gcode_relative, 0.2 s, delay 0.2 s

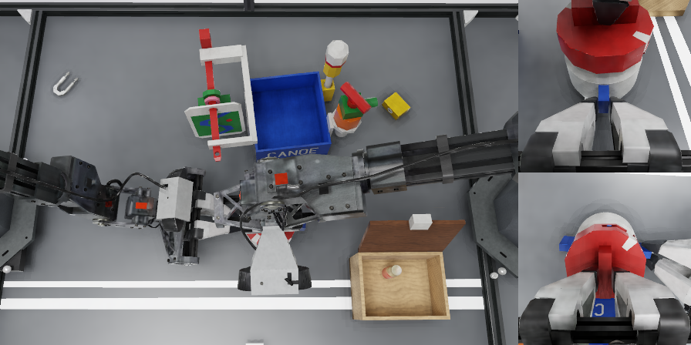R -19 -26 108, 2 0 -100, -6 100 -1, 12. L -14 33 43, -3 -87 -49, -100 4 -1, 10. Camera -158 -16 821, 29 1 -96, 0 -100 -1

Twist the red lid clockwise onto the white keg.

T1 G91 G1 X0.0 Y0.1 Z-0.3 A0.0 B-0.3 C-3.4 S0.0
T2 G91 G1 X0.0 Y0.0 Z0.0 A0.0 B0.0 C0.0 S0.0
